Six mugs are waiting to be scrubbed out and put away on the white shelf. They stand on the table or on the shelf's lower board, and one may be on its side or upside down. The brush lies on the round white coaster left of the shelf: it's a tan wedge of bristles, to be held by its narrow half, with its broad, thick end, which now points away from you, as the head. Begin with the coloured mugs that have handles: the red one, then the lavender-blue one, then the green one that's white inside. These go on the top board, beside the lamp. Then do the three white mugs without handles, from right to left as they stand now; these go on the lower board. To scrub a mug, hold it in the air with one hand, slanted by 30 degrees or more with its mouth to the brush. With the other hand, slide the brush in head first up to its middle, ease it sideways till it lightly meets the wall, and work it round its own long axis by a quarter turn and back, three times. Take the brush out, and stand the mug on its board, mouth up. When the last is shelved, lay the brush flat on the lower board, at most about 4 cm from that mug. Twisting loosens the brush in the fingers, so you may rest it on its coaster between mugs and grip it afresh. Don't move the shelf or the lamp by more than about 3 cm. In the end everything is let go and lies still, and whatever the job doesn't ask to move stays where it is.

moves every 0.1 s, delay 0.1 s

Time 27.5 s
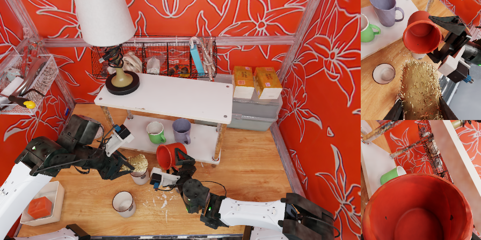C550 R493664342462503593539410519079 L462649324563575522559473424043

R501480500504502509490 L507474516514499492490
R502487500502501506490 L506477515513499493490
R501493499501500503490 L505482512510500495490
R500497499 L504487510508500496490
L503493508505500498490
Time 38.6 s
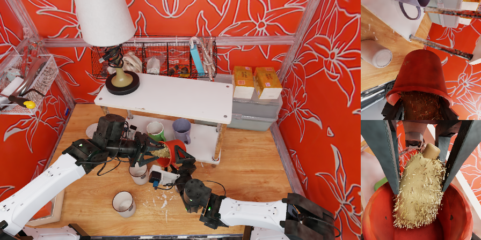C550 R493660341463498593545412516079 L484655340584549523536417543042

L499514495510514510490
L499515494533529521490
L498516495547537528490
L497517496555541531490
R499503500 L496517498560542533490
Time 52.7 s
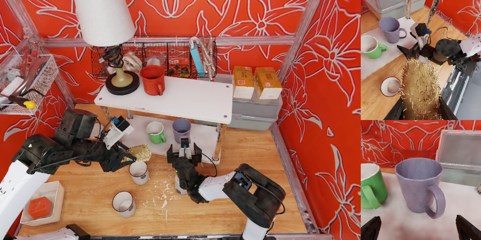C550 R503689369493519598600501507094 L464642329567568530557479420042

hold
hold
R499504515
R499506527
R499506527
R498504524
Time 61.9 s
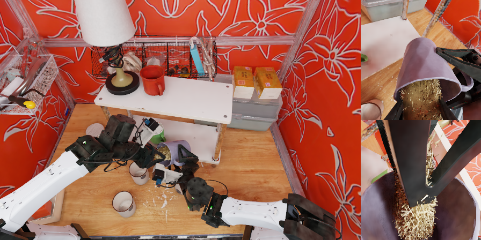C550 R495661343464499593544412516078 L484656338573564524564449442041

R501497501 L496506502435456476490
R501497501 L496507503432454475490
R501498501 L496509503431454475490
R501498501 L496509503430454475490
R501497501 L494508501442462480490
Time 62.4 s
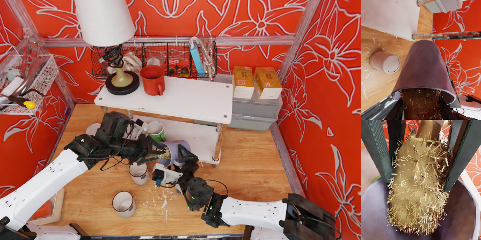C550 R495661343464498593545412516078 L485656338583554517551416519041

R501497501 L494507501454470486490
R501497501 L493508501487491501490
R501497501 L493509502515509513490
R501497500 L492510502538523523490
L492512502551531529490
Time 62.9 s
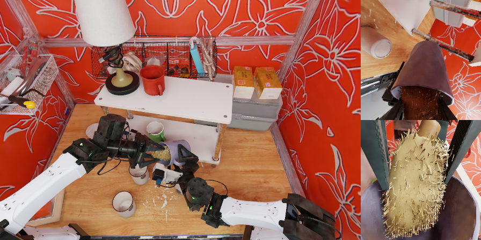C550 R496661343465497594546413515078 L485655338584551516544417534041

L491514504559535533490
L489514506563537534490
R498501500 L488514507565538535490
R498501499 L488513507566538536490
R498501499 L488512507554531531490
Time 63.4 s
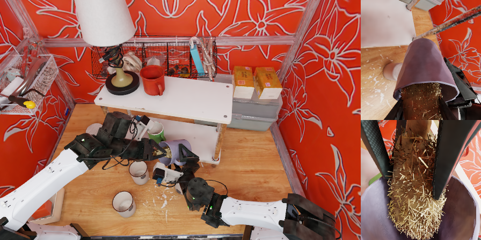C550 R496661343466497594546413514078 L486656337574563523562447442041

R498501500 L487509508543522525490
L487507507509501510490
L488505506482483497490
L490504504459469487490
L491504503445461481490
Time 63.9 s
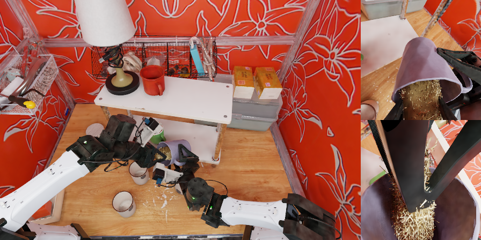C550 R496661343464498593545412515078 L485656338574563524563448443041

L493505502437457478490
L494507501433455476490
L495509502431454475490
L495508502430454475490
R501496500 L494506501442462480490
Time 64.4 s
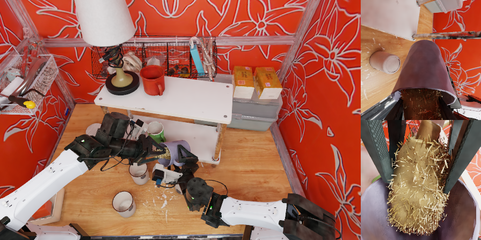C550 R495662343464499593544412516078 L485656338582554517551416519041

R501496500 L494506502454470486490
R501496500 L494507502487491501490
R501496500 L493509502516509513490
R501496500 L493509501538524523490
R501497500 L493510502552532529490
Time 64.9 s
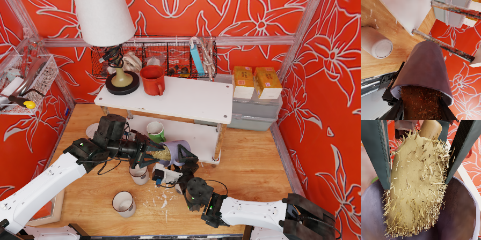C550 R496661343464498593545412515078 L485655337584552516544417534041

L491513504559535532490
R500502500 L489515505563537534490
R500503500 L488515506565538535490
R500503500 L488514507566538536490
R499503499 L488512508554530531490
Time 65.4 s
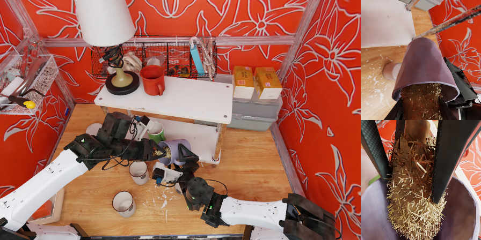C550 R496660343465497594546413514078 L486656337576562522563442449041

R499503499 L487510509542522525490
R499502499 L487508507527512518490
R500502500 L488506506516505513490
R500502500 L488505505509501509490
R500502500 L489505505505498507490
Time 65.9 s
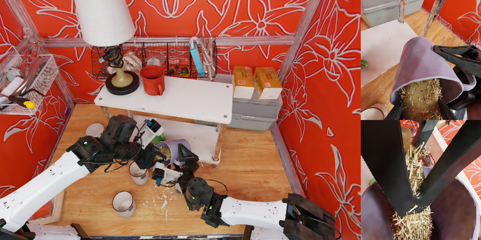C550 R496660343465497594546413515078 L486657338571565528555474421041

R499502499 L489504505504497506490
R499502499 L490504505503496505490
R500502500 L490504505502496505490
R501502500 L491504505501496504490
R501502500 L493505504501496504490
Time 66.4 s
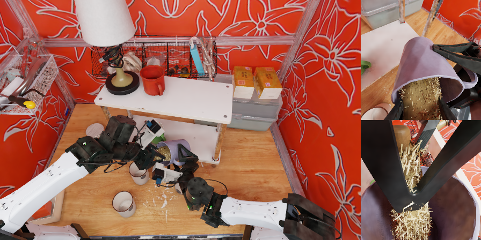C550 R495660343463497593546412516078 L484657338569566529555478419041

R502502500 L494504504500496503490
R503501501 L494504504500496503490
R503501501 L495504504500497502490
R503501501 L495504504500497502490
R502500500 L495503504500497502490
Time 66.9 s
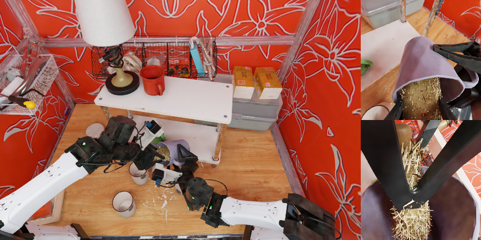C550 R495661343463498593545412516078 L484657338568566530556479420041

R502500500 L496503504500497502490
R502500500 L496504504500498502490
R503500501 L496503504
R503500501 L497503503
R503500501 L497503503
R502500500 L497503503
R502499500 L497503503
R502499500 L497502503
R502499501 L498502503
R502499501 L498502503
R502498501 L498502503
R501498500 L498502503
L498502503
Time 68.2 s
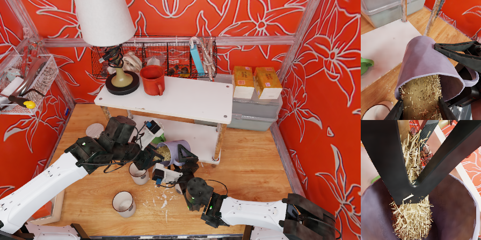C550 R495661343464498593545412516078 L484657338568567531556479420041

L498502503
L498502503
L498502503
L498502502482487493490
L498502502465476485490
L499502501449465478490
L500503501440460474490
R500498500 L500504500434457472490
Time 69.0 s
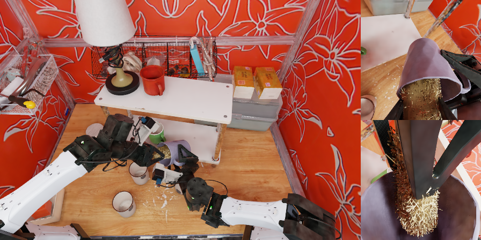C550 R496662343465499593544412516078 L484656338574563524566440455041

R500497500 L500505501431455471490
R500496500 L500508502429455471490
R499494500 L500506503429454470490
R499491500502499503490 L501504503442463476490
R498490500502499504490 L502504502454472481490
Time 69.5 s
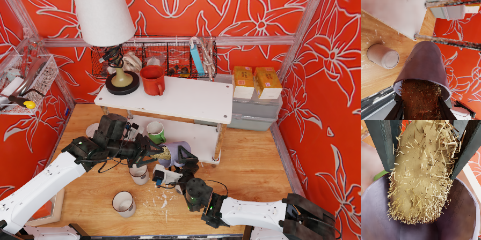C550 R496664343465501594542411517078 L483656338582554521545418536041

R498489500502499505490 L503505499486496496490
R497488500502499505490 L504507495513516509490
R497489500502499505490 L504508494536532520490
R497490499502498504490 L503509495549540526490
R496493499501498503490 L502512495557544530490
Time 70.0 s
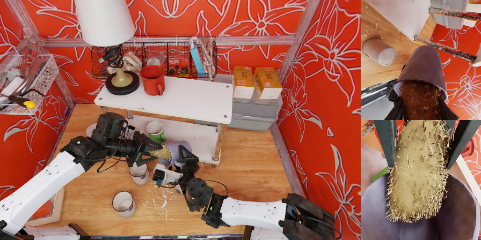C550 R497662343466499594544412515078 L483655339580556520553418521040

R496495499501497501490 L501513498561545532490
R496496499 L500512501563545533490
R496497499 L499512503565545534490
R495497499 L499512505553537528490
R496497499 L499511505541528523490
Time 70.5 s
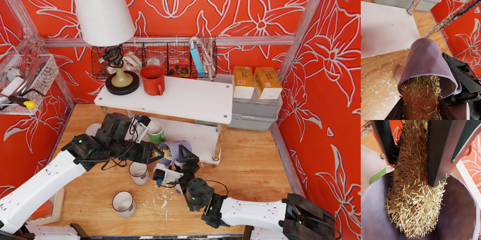C550 R496662343465498594545412515078 L483656338571565527564456438040

R497497499 L497503501525517515490
R497497499 L496495497515510510490
R498497499 L489486491508505506490
R500498500 L483479485505503504490
R502501500 L476475479503502503490
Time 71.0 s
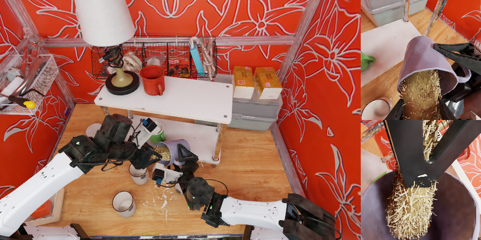C550 R494659343461496592547413515078 L481653336568566532559478422040

R505507501498503498490 L471473475
R508512503497505496490 L475478478
R512499503496505499490 L471481483
R514483502496504504490 L469484487
R510469499495500507490 L473479485498506497490
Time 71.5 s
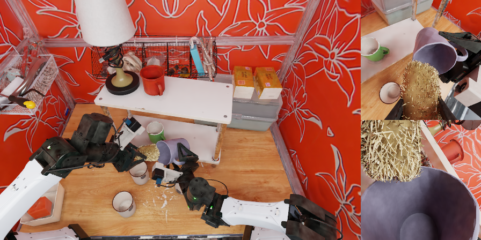C550 R499650342467490594556418511078 L461649335553575540571487431040

R500472498493496506490 L500470476500515490490
R492484499490493501490 L518467474502519485490
R487494500489492498490 L530470475502521483490
R484496503488491497490 L534472478502520482490
R482495505487490497490 L535471481502519481490
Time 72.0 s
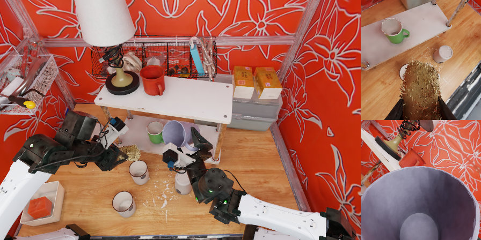C550 R504628342470484594573433512078 L454649333548578539572489432040

R481492506487489498490 L536470482502518481490
R480493512486489500490 L534471483502517481490
R478497518485488500490 L531475485502515483490
R476502523484488500490 L526482485500513486490
R472512531482487499490 L521488487498511489490
